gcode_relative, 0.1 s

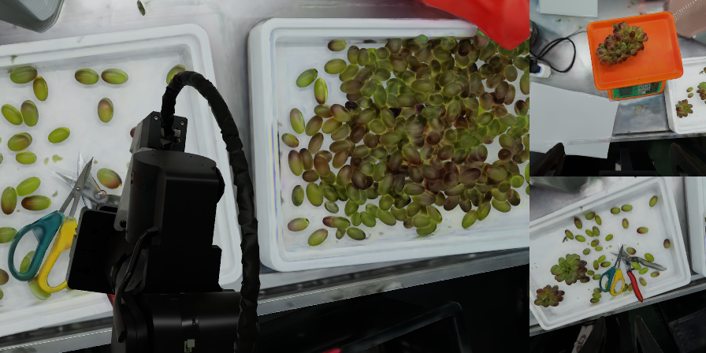R 310 -243 259, 22 -7 -97, -22 -97 2, 28. L 275 254 385, 47 -1 -88, 0 -100 2, 93. Camera 377 -51 1054, -4 -38 -92, -4 -92 39

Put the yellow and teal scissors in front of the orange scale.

T1 G91 G1 X1.4 Y0.8 Z-13.7 A-0.4 B1.6 C-1.5 S27.4
